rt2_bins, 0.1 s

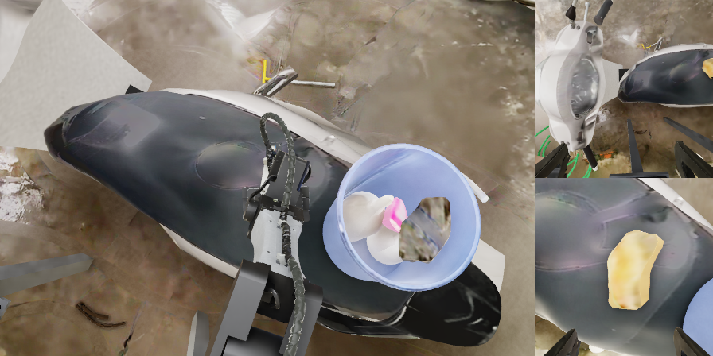R 403 -203 903, 24 -9 -97, 45 -87 20, 82. L 275 271 1321, 48 -1 -87, -3 -100 -1, 93. Camera 280 -104 1853, 16 -6 -99, 44 -89 13

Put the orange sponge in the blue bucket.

0 128 128 128 128 128 128 32 128 128 128 128 128 128 0
